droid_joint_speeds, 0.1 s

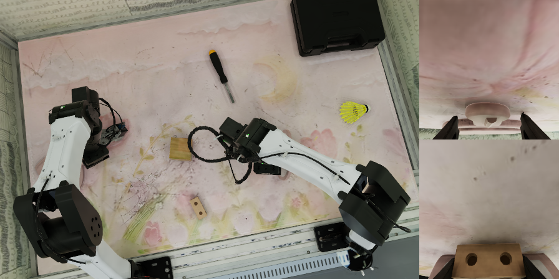R joints 42 118 83 -74 13 -31, 249 -133 24, -10 -38 -92, 97 -25 0, 59. L joints 2 124 90 -68 -26 63, 355 394 14, -22 43 -87, -90 -44 0, 60. Camera 216 59 832, 14 -3 -99, -19 -98 0

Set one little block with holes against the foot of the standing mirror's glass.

[-0.02, -0.04, -0.04, -0.01, -0.02, 0.07, 0.02, 0.00, 0.01, 0.01, -0.02, 0.00, 0.01, 0.82]
